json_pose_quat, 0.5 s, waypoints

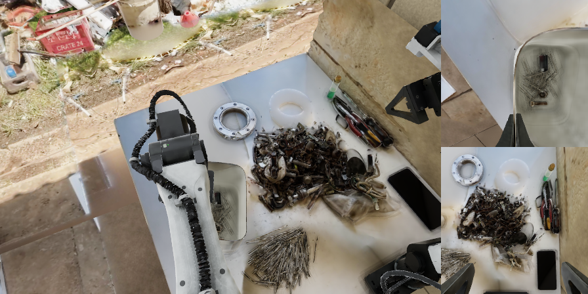R 277 -277 314, 48 1 -88, 0 -100 -1, 94. L 342 171 147, 15 -4 -99, -45 -89 -3, 2. Camera 121 199 713, 46 -21 -86, -42 -91 0
{"right": {"position": [0.277, -0.277, 0.314], "rotation": [0.005, -0.969, 0.000, -0.246], "gripper": 0.094}, "left": {"position": [0.342, 0.171, 0.147], "rotation": [0.001, 0.970, -0.232, 0.076], "gripper": 0.002}}

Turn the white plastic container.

{"left": {"position": [0.351, 0.162, 0.137], "rotation": [0.028, 0.959, -0.265, 0.094], "gripper": 0.000}}
